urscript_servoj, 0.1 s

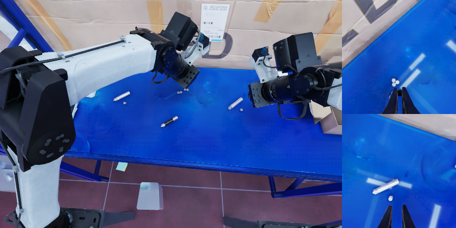R joints 14 94 60 -28 -1 -3, 380 -215 86, 46 13 -88, 28 -96 1, 16. L joints -35 127 103 -35 5 8, 446 -18 80, 37 -37 -85, -70 -71 0, 8. Camera 60 4 556, 46 6 -89, 6 -100 -4
servoj([0.2365, 1.6459, 1.0512, -0.4861, -0.0133, -0.0537]) # right
rq_move(213) # right
servoj([-0.6087, 2.2219, 1.8021, -0.6077, 0.0928, 0.1378]) # left
rq_move(233) # left

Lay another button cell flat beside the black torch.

servoj([0.1458, 1.5821, 1.0733, -0.6369, -0.0613, -0.1489]) # right
servoj([-0.6688, 1.9314, 1.4626, -0.5364, 0.0290, 0.0447]) # left
rq_move(241) # left
